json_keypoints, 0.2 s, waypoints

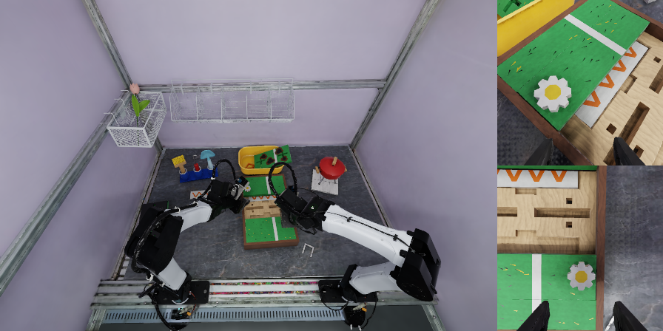R 234 -111 125, 42 3 -91, 6 -100 0, 50. L 352 78 76, 50 -58 -64, -73 -68 5, 51. Camera -118 54 877, 64 0 -77, -1 -100 -1
{"right": {"points": [184.0, -113.8, 233.7, 232.0, -75.5, 124.8, 236.3, -145.5, 124.7]}, "left": {"points": [292.8, 147.9, 153.2, 326.8, 54.1, 77.7, 378.1, 102.4, 73.9]}}

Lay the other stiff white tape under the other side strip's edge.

{"right": {"points": [186.5, -113.4, 230.0, 234.5, -75.4, 121.1, 238.8, -144.8, 120.9]}, "left": {"points": [290.6, 178.6, 163.1, 304.3, 88.5, 77.1, 363.8, 128.7, 74.5]}}
